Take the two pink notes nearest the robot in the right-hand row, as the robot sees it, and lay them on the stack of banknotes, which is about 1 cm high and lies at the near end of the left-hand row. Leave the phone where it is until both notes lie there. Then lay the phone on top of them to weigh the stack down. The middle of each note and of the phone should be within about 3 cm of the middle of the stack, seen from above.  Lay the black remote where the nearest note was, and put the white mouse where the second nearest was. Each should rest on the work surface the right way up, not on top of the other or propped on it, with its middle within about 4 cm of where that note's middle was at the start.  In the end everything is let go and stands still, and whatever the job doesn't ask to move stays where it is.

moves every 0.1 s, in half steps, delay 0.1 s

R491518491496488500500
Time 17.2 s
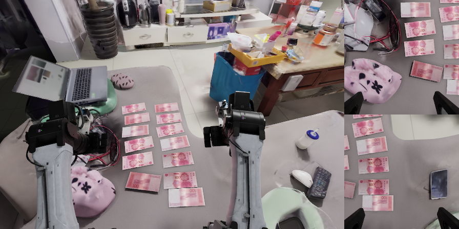C546 R541635347496589546600502506095 L427634340497589546600498509095

R483536484492476499500
R474552475488462499500
R467552471490452499500
R461552468492446497500
R459552468492442497500
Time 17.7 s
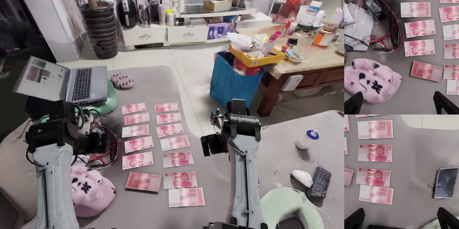C546 R538646342489593534597503524095 L427634340497589546600498509095

R459552468494440495500
R459554470494440495500
R459554468494440495500
R459554468493440493500
R461554468493442493500
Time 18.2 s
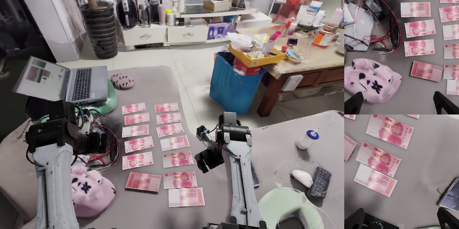C546 R532660336483596521584503555095 L427634340497589546600498509095

R461556468493442491500
R467558467495444491500
R469558467495444489500
R471558467495444487500
R471556467495444485500
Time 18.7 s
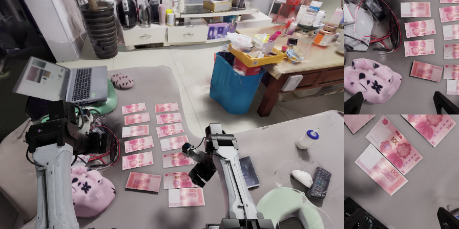C546 R524673329482598507560505580095 L427634340497589546600498509095

R473558467497444486500
R477558468497446486500
R477560468498446484500
R477556472500448484500
R486538481501462488500
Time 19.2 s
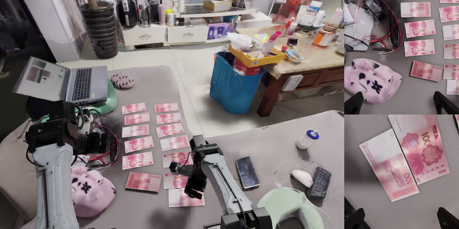C546 R518686323490599499529503596095 L427634340497589546600498509095

R490534483501468490500
R491532485501470490500
R490534479497470490500
R492528481497474492500
R496524483497480492495
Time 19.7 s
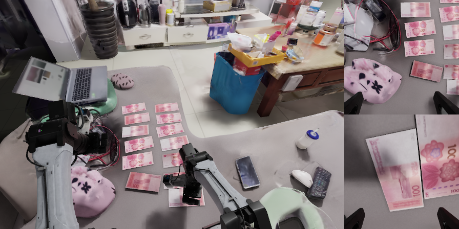C546 R515693321495600500510501599095 L427634340497589546600498509095

R498522484497482492495
R498520484495484491500
R498518484495484491500
R498518482495486493500
R500518480495486493500
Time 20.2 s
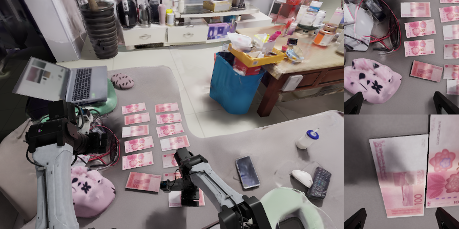C546 R514696320498600501501499600090 L427634340497589546600498509095

R502516482495488493500
R504510484495490493500
R505506486492494495500
R505504486492496495500
R508504485492496495500
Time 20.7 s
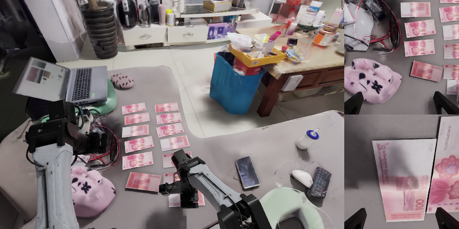C546 R513698320500600501497499600090 L427634340497589546600498509095

R507502487492496497500
R505502486494496497500
R505502486494498497500
R503500488
R503500490
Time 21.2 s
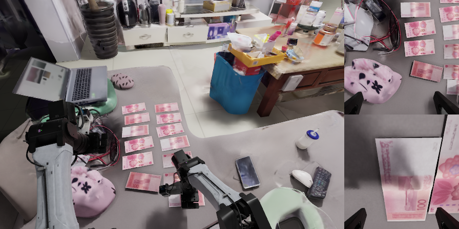C546 R514698319501600499496501600090 L427634340497589546600498509095

R503500494
hold
hold
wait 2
R494518499
R490536499500498500500
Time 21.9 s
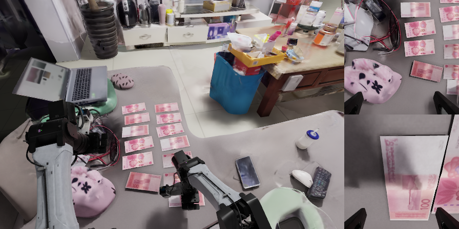C546 R514698317501600497496503600090 L427634340497589546600498509095

R490548501
R489548511
R490530517508502505500
R488514521510502505500
R489506513510502505500
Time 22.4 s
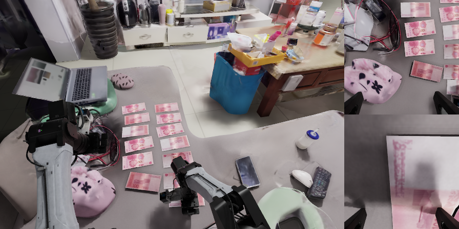C546 R514705315503600494493506600090 L427634340497589546600498509095

R491506505508502505500
R492506497508504505500
R491504493506504505500
R491504491504504504500
R491504489
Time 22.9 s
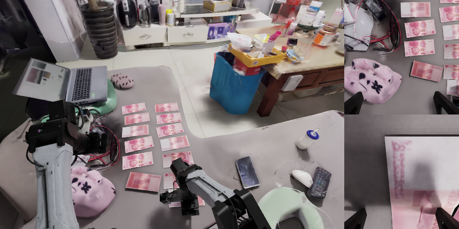C546 R514706315503600498494502600090 L427634340497589546600498509095

R493494489
R493484489
R494478499
R493472509
R490474523501502506500
